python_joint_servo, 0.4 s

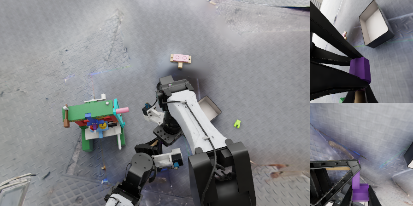R joints -1 111 78 -74 -9 -31, 282 -146 165, -29 16 -94, 43 -86 -28, 22. L joints -44 103 27 46 0 58, 296 -116 140, 62 -60 -50, -68 -9 -73, 14. Camera 165 -64 875, 34 -10 -93, -29 -96 0
right.servo_j([-0.025, 1.929, 1.361, -1.300, -0.149, -0.544])
right.gripper.move(0.022)
left.servo_j([-0.762, 1.804, 0.473, 0.805, 0.009, 1.006])
left.gripper.move(0.014)

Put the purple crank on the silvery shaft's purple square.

right.servo_j([-0.023, 1.933, 1.366, -1.301, -0.141, -0.540])
right.gripper.move(0.038)
left.servo_j([-0.765, 1.804, 0.469, 0.804, 0.008, 1.010])
left.gripper.move(0.000)
